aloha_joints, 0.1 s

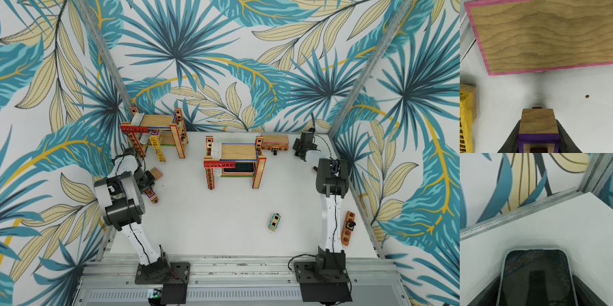R joints -4 146 108 2 19 14, 652 -402 13, 73 -37 -57, -45 -89 0, 74. L joints 22 110 80 -58 1 -23, 332 435 50, 1 -1 -100, 70 -71 1, 31. Camera -114 65 896, 62 -2 -78, -1 -100 2
[0.377, 1.926, 1.390, -1.017, 0.017, -0.394, 0.33, -0.063, 2.552, 1.887, 0.040, 0.334, 0.237, 0.80]

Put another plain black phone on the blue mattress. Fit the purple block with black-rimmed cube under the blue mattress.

[0.378, 1.925, 1.397, -1.026, 0.010, -0.398, 0.00, -0.063, 2.552, 1.887, 0.040, 0.334, 0.237, 0.35]
